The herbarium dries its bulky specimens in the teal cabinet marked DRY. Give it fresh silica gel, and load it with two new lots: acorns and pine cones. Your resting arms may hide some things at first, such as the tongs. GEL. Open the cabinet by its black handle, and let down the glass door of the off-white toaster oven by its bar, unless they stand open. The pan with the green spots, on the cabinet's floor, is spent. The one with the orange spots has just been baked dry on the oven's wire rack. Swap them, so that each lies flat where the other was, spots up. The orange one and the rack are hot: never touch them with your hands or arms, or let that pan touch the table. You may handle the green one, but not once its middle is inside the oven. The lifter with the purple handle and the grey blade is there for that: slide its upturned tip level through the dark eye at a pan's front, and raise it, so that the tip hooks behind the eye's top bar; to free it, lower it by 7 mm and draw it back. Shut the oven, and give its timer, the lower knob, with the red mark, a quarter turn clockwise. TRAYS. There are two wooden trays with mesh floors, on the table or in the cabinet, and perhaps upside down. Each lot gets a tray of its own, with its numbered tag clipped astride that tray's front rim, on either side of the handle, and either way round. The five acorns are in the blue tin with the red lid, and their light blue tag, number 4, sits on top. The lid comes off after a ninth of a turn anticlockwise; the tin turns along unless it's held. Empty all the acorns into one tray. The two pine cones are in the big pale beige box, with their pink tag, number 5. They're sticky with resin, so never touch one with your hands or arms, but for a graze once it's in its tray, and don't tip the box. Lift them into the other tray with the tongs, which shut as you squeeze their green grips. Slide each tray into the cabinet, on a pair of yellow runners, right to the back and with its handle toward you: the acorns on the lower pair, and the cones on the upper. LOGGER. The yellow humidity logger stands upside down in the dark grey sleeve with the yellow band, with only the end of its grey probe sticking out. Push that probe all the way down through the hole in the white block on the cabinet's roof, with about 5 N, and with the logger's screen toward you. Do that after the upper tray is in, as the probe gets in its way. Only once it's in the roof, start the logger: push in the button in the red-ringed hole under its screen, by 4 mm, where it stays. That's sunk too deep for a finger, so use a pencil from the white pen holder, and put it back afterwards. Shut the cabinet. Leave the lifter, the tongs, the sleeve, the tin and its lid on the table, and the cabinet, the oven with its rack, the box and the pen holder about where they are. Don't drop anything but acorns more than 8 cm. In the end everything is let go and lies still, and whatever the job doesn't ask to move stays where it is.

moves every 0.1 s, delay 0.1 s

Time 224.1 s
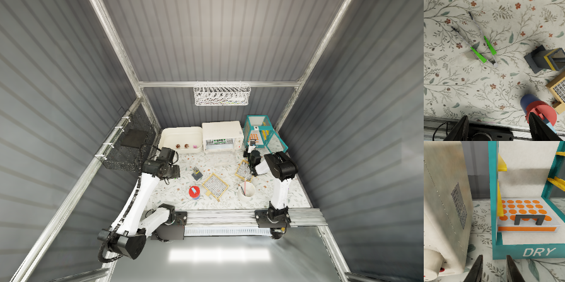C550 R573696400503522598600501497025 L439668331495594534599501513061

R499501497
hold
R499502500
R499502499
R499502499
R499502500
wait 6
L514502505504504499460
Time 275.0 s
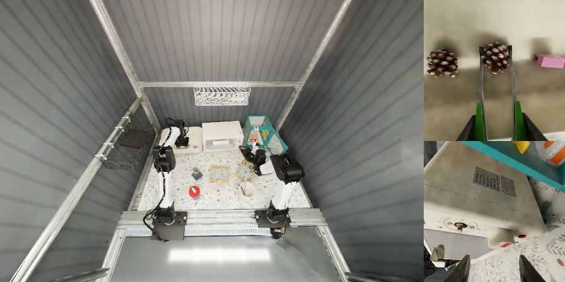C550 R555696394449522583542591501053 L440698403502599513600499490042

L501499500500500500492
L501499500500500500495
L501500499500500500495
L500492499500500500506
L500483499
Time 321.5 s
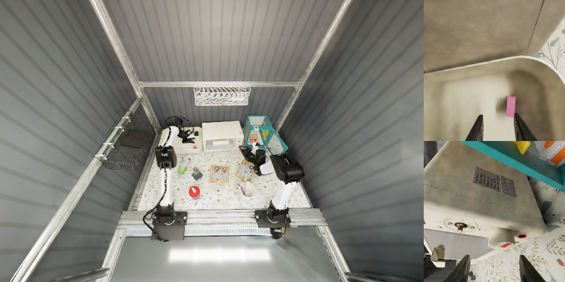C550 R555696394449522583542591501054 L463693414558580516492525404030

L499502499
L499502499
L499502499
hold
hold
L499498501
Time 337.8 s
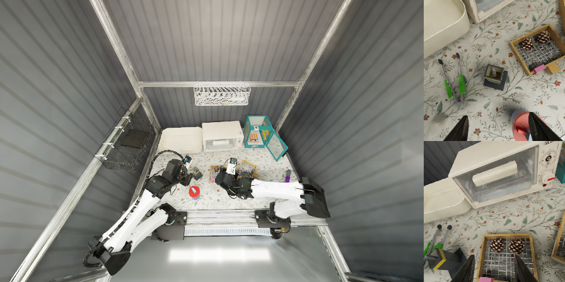C550 R520673341486546587595530499043 L463669334528576559587507451061

R502534485503506490500 L473494498503478499500
R501535484504506489500 L472494498503477499500
R501534484504506489500 L470495498503476499500
R501531485504506489500 L472495498504477499500
R499529485504506490500 L471495498504476499500
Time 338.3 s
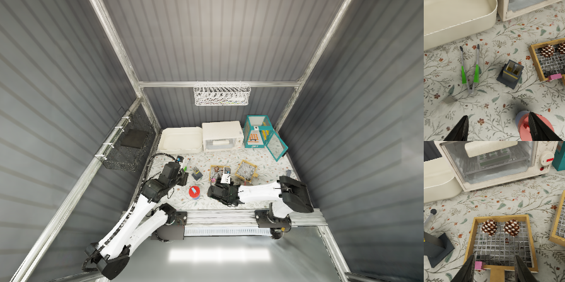C550 R516688333494548588598518497043 L454667333514574566596505473061

R498524486505506492500 L470495498504476499500
R498523486506505491500 L471495497504478499500
R503515491506504492500 L477495498504483499500
R505511493506504493500 L480496498504485499500
R505507495506503494500 L481496498503485500500
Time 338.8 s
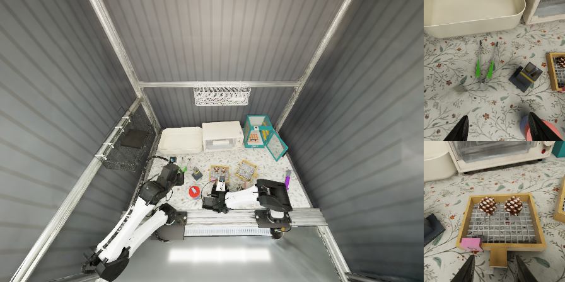C550 R513700327501548588599511493043 L447667332502572569600503494061

R502508494505503493500 L481496498503486500500
R503508494505502492500 L482495499503487500500
R504506495505502492500 L484495499504489500500
R506504496505501492500 L485494499504489500500
R506504497506501492500 L486494499504490501500
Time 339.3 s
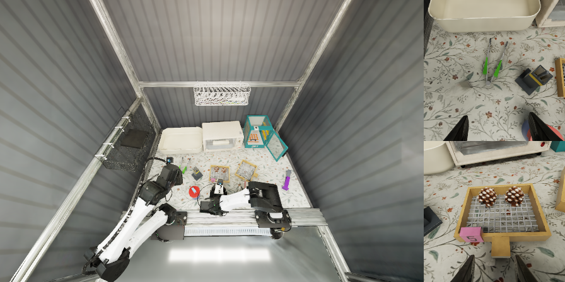C550 R511704325503548588599508492043 L444667331496572569600503503061

R506503497506501492500 L486495499503490501500
R505503497506501492500 L486495499503491501500
R505501498505500493500 L488495499503492501500
R506498500505500493500 L489495499503493501500
R507496501505500493500 L490495499503494501500
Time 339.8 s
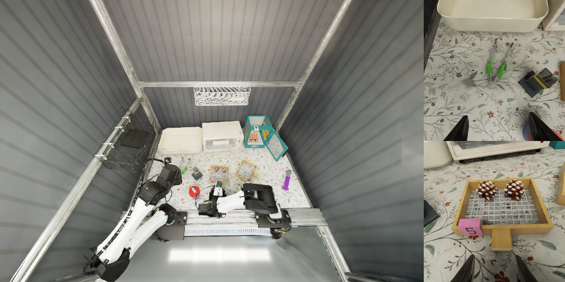C550 R510707323505548588599507491043 L442667331492572569600502509061

R507496501505500494500 L491495499503495501500
R507497501505500494500 L491494500503495501500
R507497501505500493500 L491495500503495501500
R506497501505500494500 L492495500503496501500
R504497500504500496500 L495496500502497501500
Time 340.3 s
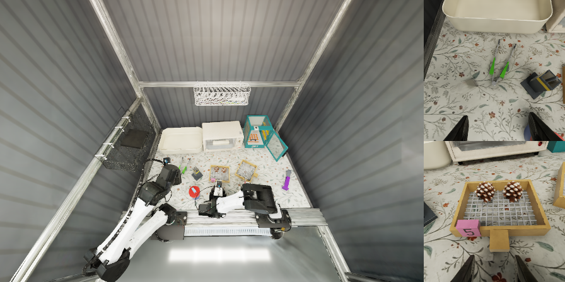C550 R511707323507546589599504490043 L440667331490571569599502512061

R503497500502500498500 L498497500
R502498500
hold
L501499501
L502499501
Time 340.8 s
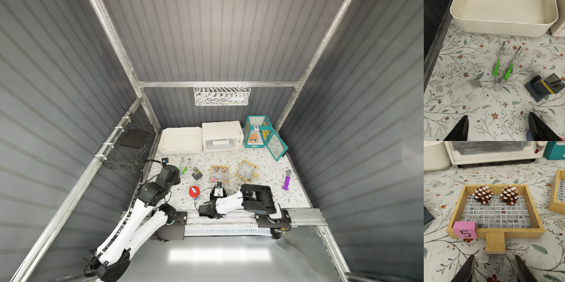C550 R512706323508543590600501491043 L438666330487570570599503516061

L502499501
L502498501
L501498500
L501498500
L501498500
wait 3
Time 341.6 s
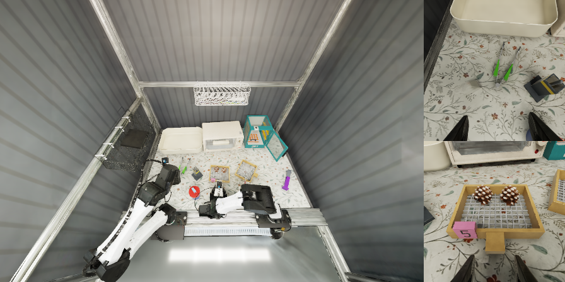C550 R512706323508543590600501491043 L439666331487570570599503516061

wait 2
R500506506
R501510511
R502514514
R502511512
R500511510
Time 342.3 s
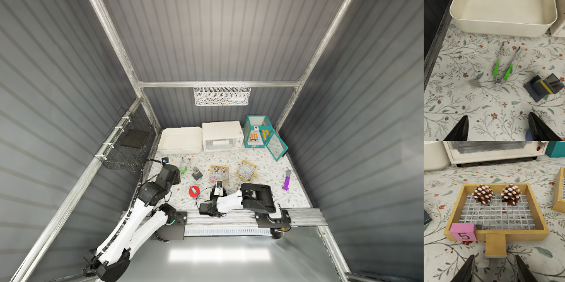C550 R512708326507543590599503490043 L439666331487570570599503515061

R500511508
R502513509
R503512508499501497500
R503513508499501497500
R503514507499500497500
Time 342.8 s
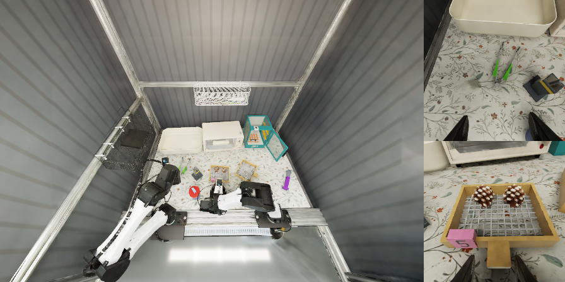C550 R512710328507543590599504490043 L439666331487570570599503515061

R502513507
R503511506
R503510504499500497500
R504509502499500497500
R504509501499500497500
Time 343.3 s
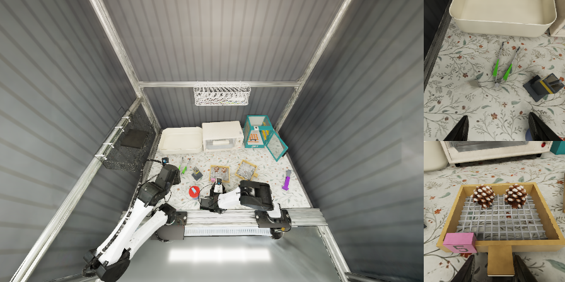C550 R511711330507543590599505490043 L439666331487570570599503515061

R504509501499500497500
R505509501499500496500
R505508501499500497500
R503505501
R501502501
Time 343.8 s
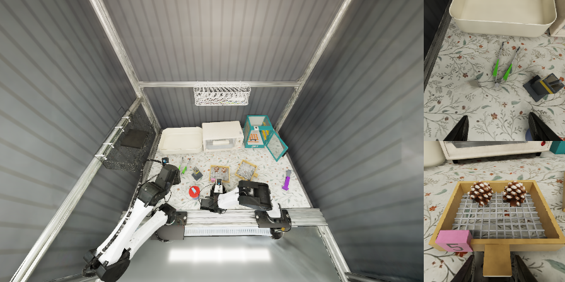C550 R512713330508543590600502490043 L439666331487570570599503515061

hold
hold
hold
hold
R500501499500500500460
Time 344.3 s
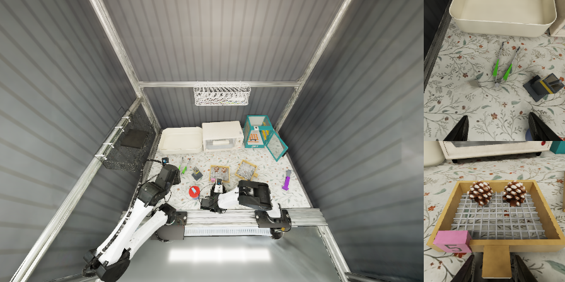C550 R512713331508543590600502490043 L439666331487570570599503515061

R500501499500500500460
R500500500500500500475
R500500500500500500475
R500500499500500500475
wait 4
R501487500
R501474501
R502460503
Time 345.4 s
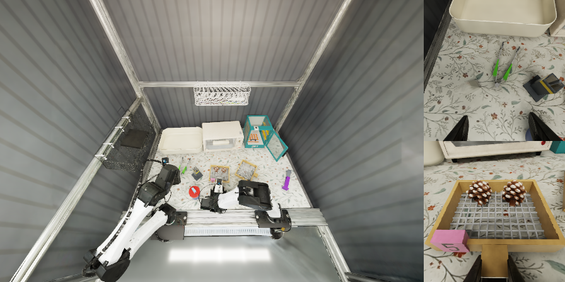C550 R513713331508543590600501490026 L439666331487570570599503515061

R501446506
R499434513502500503490
R500429518502500503490
R502429521
R504430521
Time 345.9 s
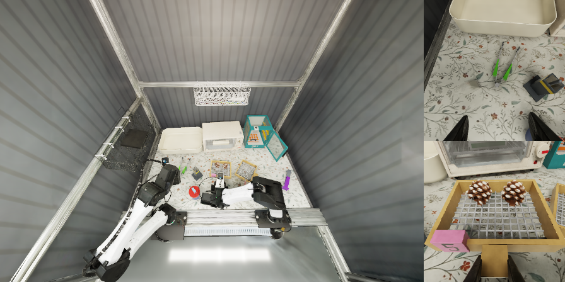C550 R514695335509545589599502489026 L439666331487570570599503515061

R507431521
R511432520
R521436519
R528439518503499500490
R534449515503499501490
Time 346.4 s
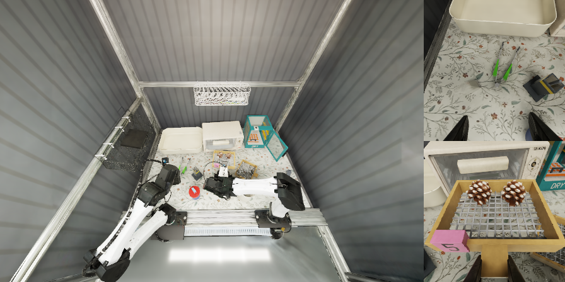C550 R520676342510546588599500489026 L439666331487570570599503515061

R539461512503499500490
R534474508
R533479507502498501490
R533480507503498503490
R531481506503498504490
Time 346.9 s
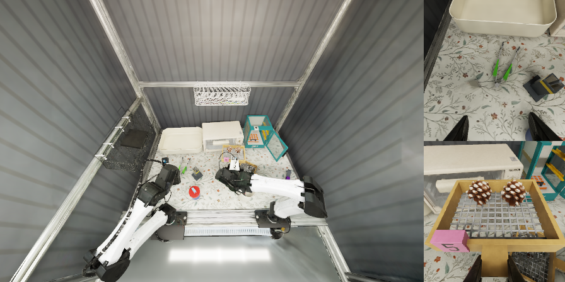C550 R535667346512546588599496489026 L439666331487570570599503515061

R532479507504498505490
R532479507505498506490
R529481507505498505490
R530481508505498505490
R530481509505497505490
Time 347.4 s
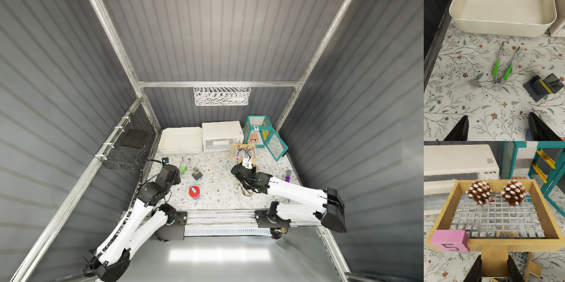C550 R552666347513547587599496488026 L439666331487570570599503515061

R528483508505497505490
R528483509506496506490
R527484510506495506490
R523485510506495505490
R523485512507495505490
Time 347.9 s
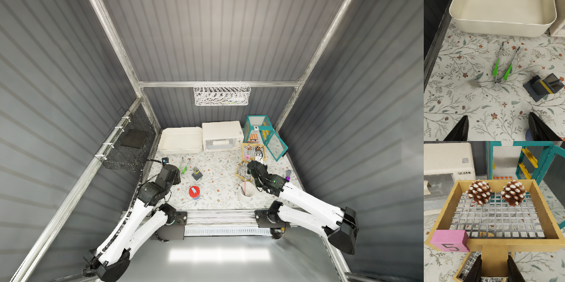C550 R569666349515548586599496485026 L439666331487570570599503515061

R523486514508494505490
R517486513508494505490
R517486515509493505490
R515487519511491505490
R513486518511492504490
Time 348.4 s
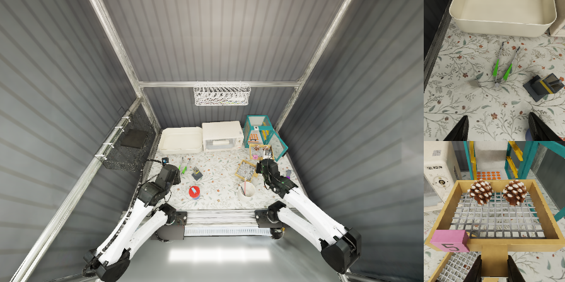C550 R582671352516552584599496484026 L439666331487570570599503515061

R510483523512492503490
R503478527514490503490
R503477528515492503490
R500476528515493502490
R494471529516493502490
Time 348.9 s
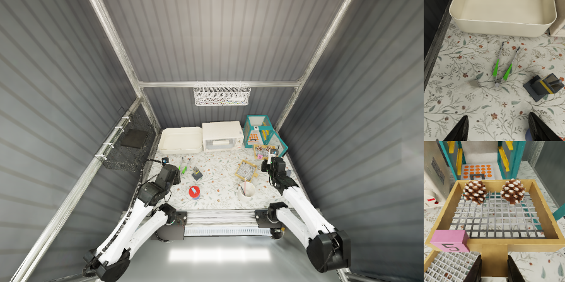C550 R592677357514555582599498484026 L439666331487570570599503515061

R493469529516493502490
R495466524516495502490
R496463522517496501490
R495462522517497501490
R495463523516497501490
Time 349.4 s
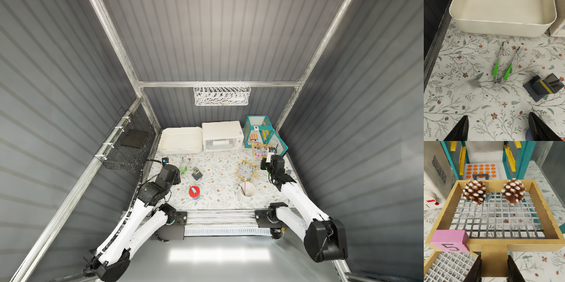C550 R591680361510555583599499488026 L439666331487570570599503515061

R496463523516498501490
R496460524516498501490
R497457524517498501490
R497456522517498501490
R497456519517498501490
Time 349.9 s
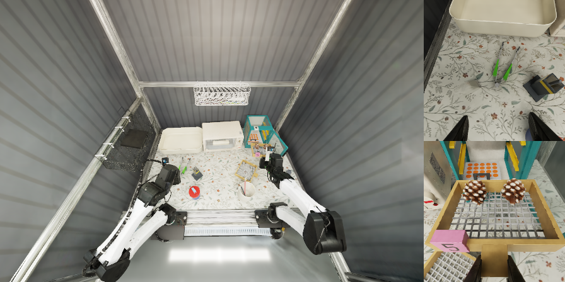C550 R591681364510556582599499489026 L439666331487570570599503515061

R497457516517498501490
R497458516517498501490
R497459515516498501490
R497459515516498501490
R497462514515498501490
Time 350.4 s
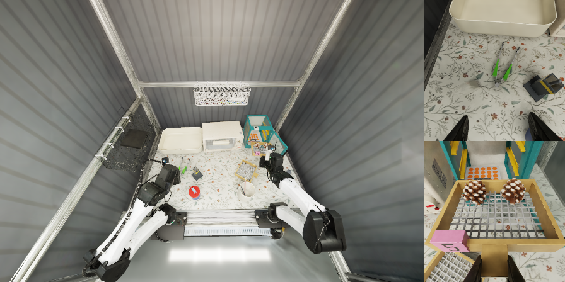C550 R590679366509553584599500489026 L439666331487570570599503515061

R498469510513499501490
R499479506509499501490
R499489503505500500490
R500496502
hold
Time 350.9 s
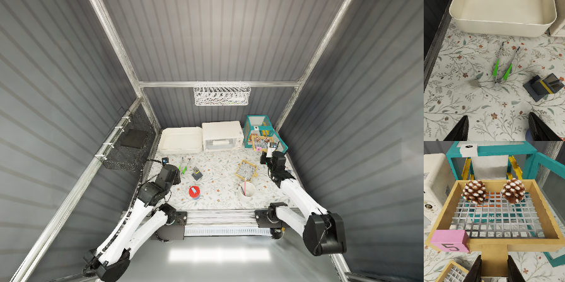C550 R590671369508543590600502491026 L439666331487570570599503515061

hold
R500502500
R500502500
R500502500
R500502500
R500502500
R500502500
R500502500
R501502499
R501502499
hold
R499501505
R499501511
R498500515
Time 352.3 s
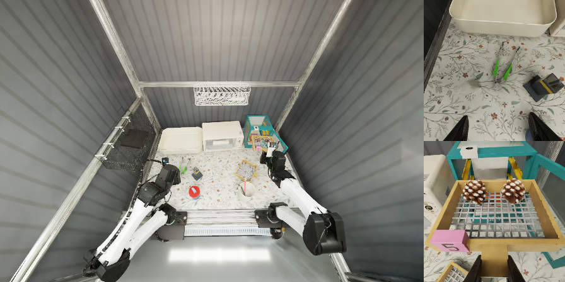C550 R590671370508544590600501491026 L439666331487570570599503515061

R498497516
R498494515
R498494515
R497495513502500501490
R497496512
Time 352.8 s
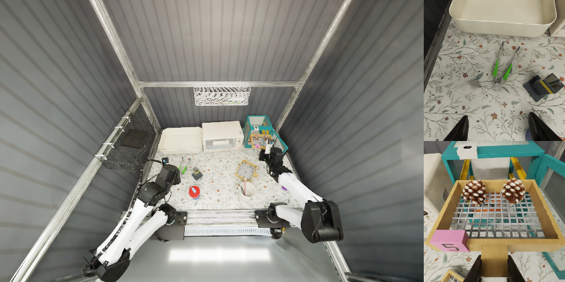C550 R590672376508545589600501491026 L439666331487570570599503515061

R497496509
R497496509
R497496509
R497497510
R497497508
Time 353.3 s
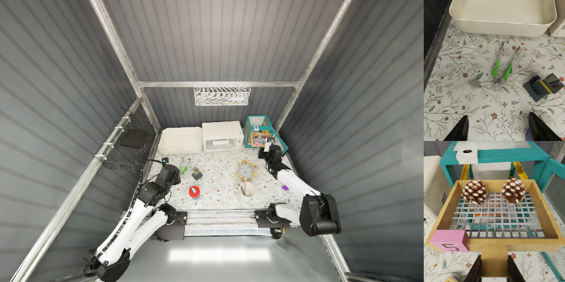C550 R589672379508545589600501490026 L439666331487570570599503515061

R497497505
R497497502
R497497501
R497498501
R497498501
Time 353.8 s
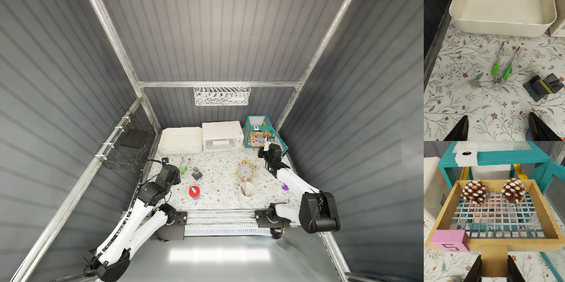C550 R589671380508545589599501490026 L439666331487570570599503515061

R497498501
R497498501
R498499501
hold
hold
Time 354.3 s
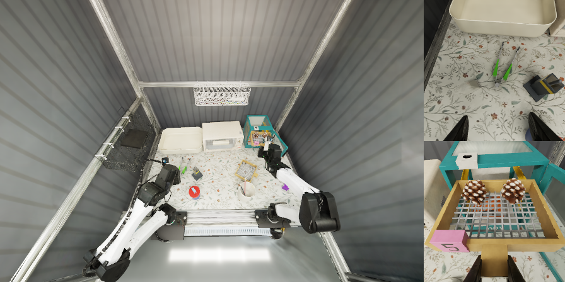C550 R589671381509544589599501489026 L439666331487570570599503515061

hold
hold
R501501504500497500490
R504501508500496500490
R506500511500494500490
R505499512500493499490
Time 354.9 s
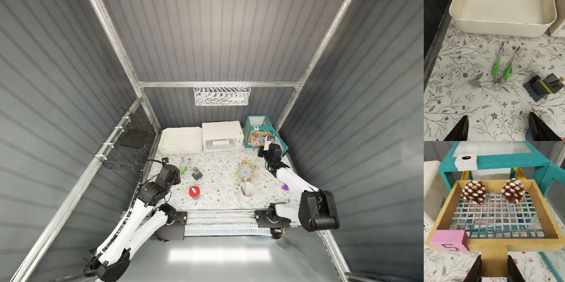C550 R590671382507544590600502491026 L439666331487570570599503515061

R504499513500493499490
R504499514500493498490
R502500518500494498490
R499501521500494498490
R498501523500495499490
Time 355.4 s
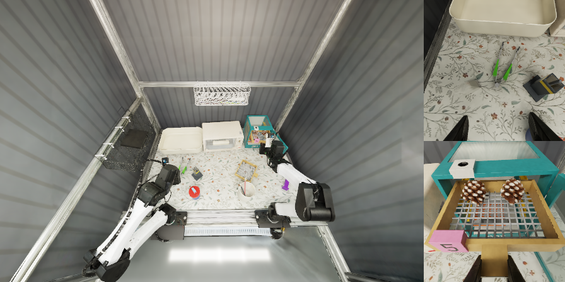C550 R592671389502544590600503497026 L439666331487570570599503515061

R499502524500496499490
R499501525500497499490
R499500526
R500500526
R500500526
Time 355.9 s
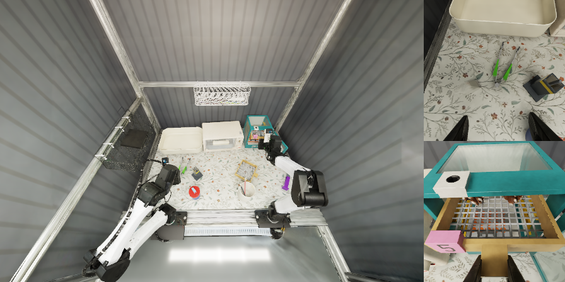C550 R592672399501544590600503498026 L439666331487570570599503515061

R500501526
R501501526500499499490
R501502517
R501502515
R501503513
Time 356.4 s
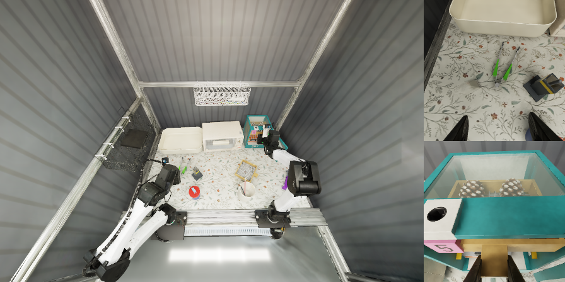C550 R592671409500543590600503498026 L439666331487570570599503515061

R501503514
R501505511
R502506509
R502506508
R502507507
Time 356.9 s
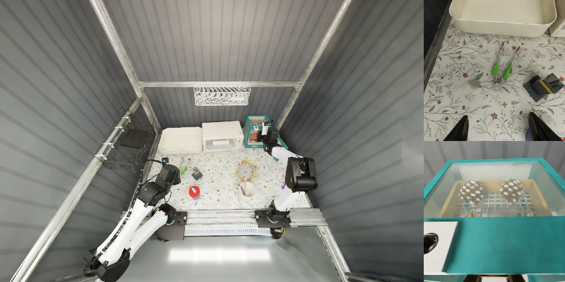C550 R592671415500541591600503499026 L439666331487570570599503515061

R502507507
R502508507497500499490
R502508504497500499490
R502509504497500499490
R502509503
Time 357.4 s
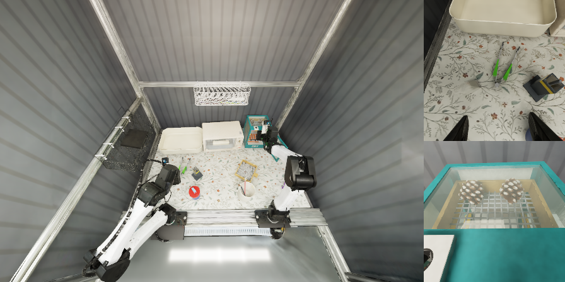C550 R592670417500541591600503499026 L439666331487570570599503515061

R502509503
R502509503
R502509503
R502509503
R502509503
R502509503
R502509503
R502509503
R502509503
R502509503
R502509503
R502509503498500499519
R502509503498500499519
R502509503498500499517
R502507501
R502506500
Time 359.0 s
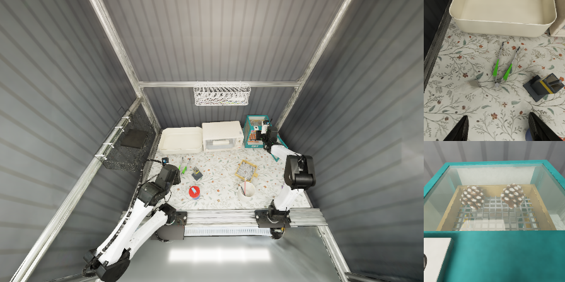C550 R592671418499542591600503500043 L439666331487570570599503515061

R502505499
R502504489
R502503479
R502503471
R502501467
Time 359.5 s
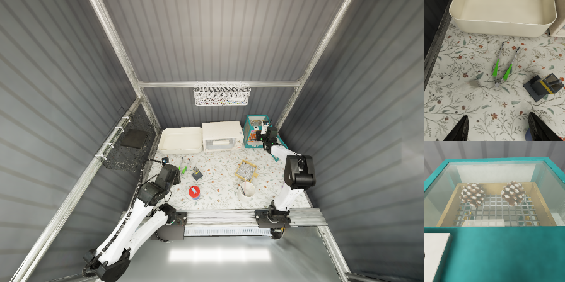C550 R592672416499542591600503500043 L439666331487570570599503515061

R503496472
R503497480
R503500482
R502503482
R502504481
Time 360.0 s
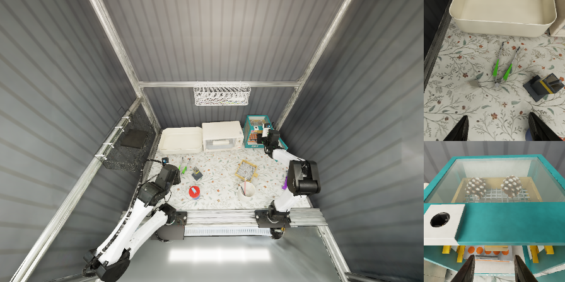C550 R592671409499542591600503500043 L439666331487570570599503515061

R502502481
R502502481
R502502481
R502503484
R503503487
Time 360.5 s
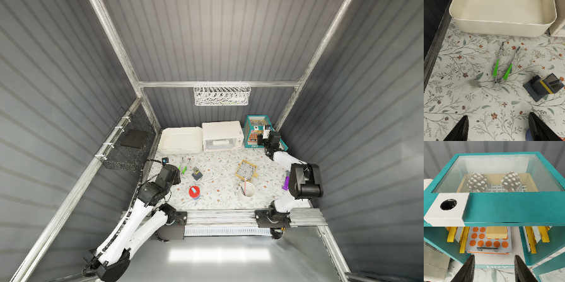C550 R592670406499542591600503500043 L439666331487570570599503515061

R502504489
R502505490
R502505490
R502504490
R502503492
R502502495
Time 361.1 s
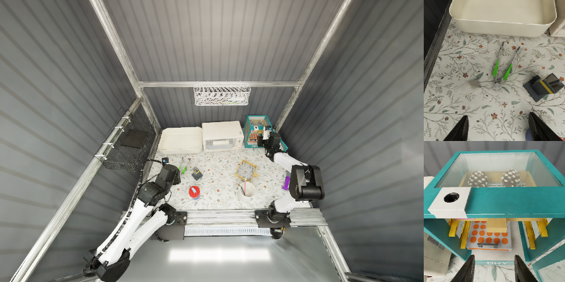C550 R592670404499542591600502500043 L439666331487570570599503515061

R502504497
R502505498
R501504498
R500503499
hold
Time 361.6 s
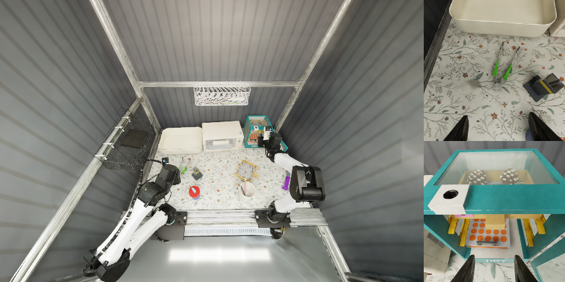C550 R592671403499543590600502500043 L439666331487570570599503515061

hold
hold
hold
R488500491498498499485 L496504508495501499475
R475501483495496498485 L491507516490501498475
R466501475494495498491 L489509524486502496486
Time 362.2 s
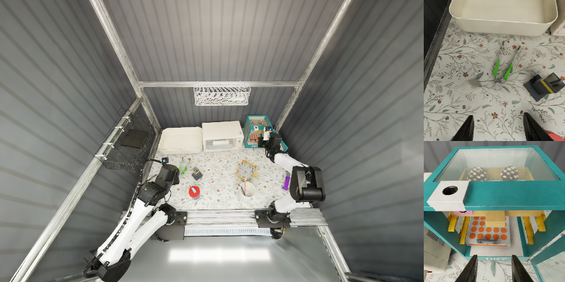C550 R591671402499544590600502500033 L437667331486572568599503517043

R471501481495496498500 L499505522490506496500
R474505479494498498500 L503503524491508495500
R475508478492499497500 L501503524490508494500
R468509473491498497500 L494502528489506494500
R476505479494499498500 L496502522492505495500
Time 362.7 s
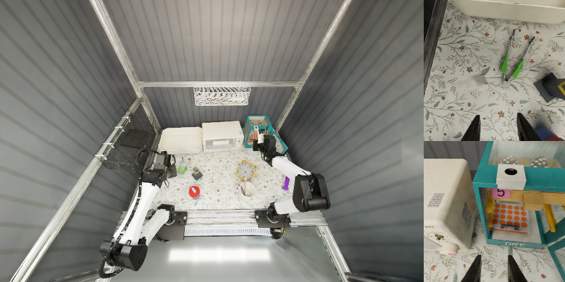C550 R576671392491550586599499511029 L431671340487585550598504519036

R479506479494500498500 L498505521491506495500
R478508477493501498500 L496504521490505495500
R470508473491500498500 L491504526487504495500
R477505479493500498500 L494506518489503496500
R480505480493501498500 L499505506493504496500
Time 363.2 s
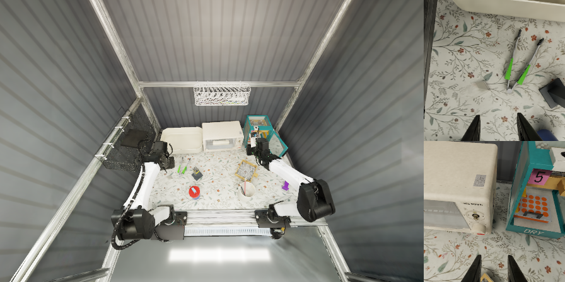C550 R565671384488556582599498516029 L427675350491592538599503516036

R479503479493501498500 L503501497497503497500
R471501475493500498500 L503499497499502498500
R477497482496500499500 L502498498
R479494484496501499500 L502498498
R477494483496502499500 L502498499
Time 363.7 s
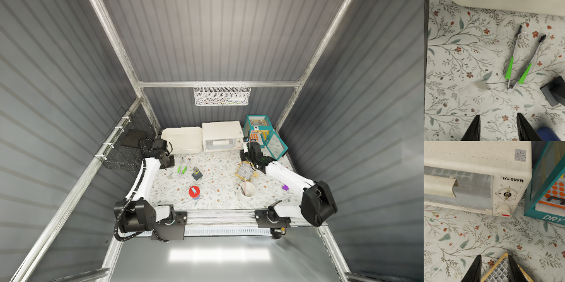C550 R554674374485564575597496522029 L427676350493594534599502514036

R469493478495501499500 L501498499
R476494483497501499500 L500498500
R480497484496502498500
R479498483495502498500
R470498478494500497500
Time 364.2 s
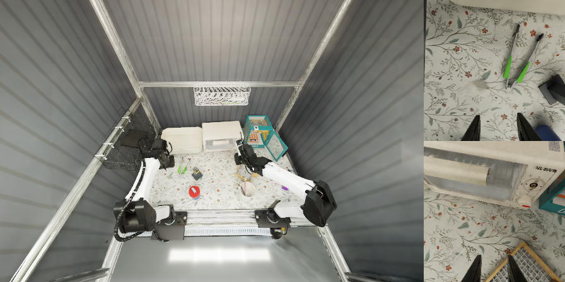C550 R542673365483569571596496527029 L428676350494594534599501513036

R476499484495501498500
R478503484494502497500
R478505482494502496500
R470503478494500496500
R477502483495501497500
